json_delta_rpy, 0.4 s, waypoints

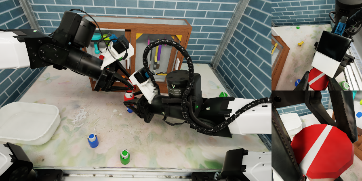R 198 -1 187, 47 82 -33, 87 -50 1, 34. L 200 2 258, 1 -88 -48, -100 0 -2, 33. Camera -118 -12 522, 74 -2 -68, 1 -100 3

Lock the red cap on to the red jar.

{"right": {"grip": 0.00}, "left": {"position": {"x": 0.6, "y": -0.1, "z": 1.4}, "rotation": {"roll": -0.2, "pitch": -0.4, "yaw": 0.6}, "grip": 0.00}}
